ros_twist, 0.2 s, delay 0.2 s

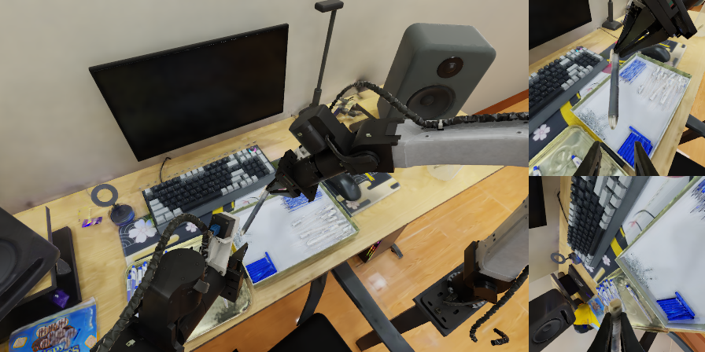R 360 -110 167, 45 51 -73, -60 -44 -67, 10. L 273 19 168, 54 -73 -43, -80 -59 0, 31. Camera 53 77 644, 56 -30 -77, -48 -88 0

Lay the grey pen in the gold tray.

right_twist: {linear: {x: 0.000, y: 0.000, z: 0.000}, angular: {x: 0.00, y: 0.00, z: 0.00}}
right_gripper: {position: 0.006}
left_twist: {linear: {x: 0.000, y: 0.000, z: 0.000}, angular: {x: 0.00, y: 0.00, z: 0.00}}
left_gripper: {position: 0.032}
